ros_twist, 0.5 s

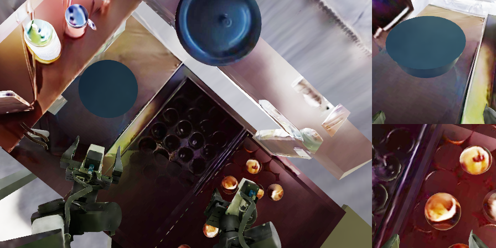R 287 -425 50, 55 -3 -83, -5 -100 0, 64. L 311 -77 60, 89 5 -45, 5 -100 -1, 92. Camera 362 -105 962, 7 -17 -98, 31 -93 19

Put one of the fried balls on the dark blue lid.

right_twist: {linear: {x: 0.037, y: -0.020, z: -0.072}, angular: {x: 0.00, y: 0.00, z: 0.00}}
right_gripper: {position: 0.064}
left_twist: {linear: {x: 0.000, y: 0.000, z: 0.000}, angular: {x: 0.00, y: 0.00, z: 0.00}}
left_gripper: {position: 0.092}
